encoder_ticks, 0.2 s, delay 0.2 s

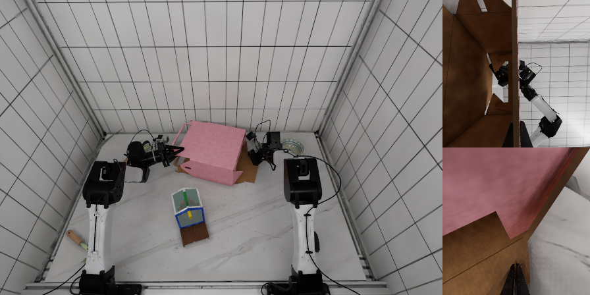R joints 3 140 99 -6 -30 -29, 591 -192 21, 56 53 -64, 69 -73 1, 0. L joints -3 142 83 64 70 -95, 531 120 123, 31 -95 0, 1 0 100, 3. Camera -130 -64 898, 66 1 -75, 0 -100 -1
2077,3638,3172,1978,1709,1715,0,2013,3665,2995,2779,2840,967,3

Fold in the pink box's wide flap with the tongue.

2053,3530,2987,2115,1651,1720,0,2013,3665,2995,2777,2840,964,0
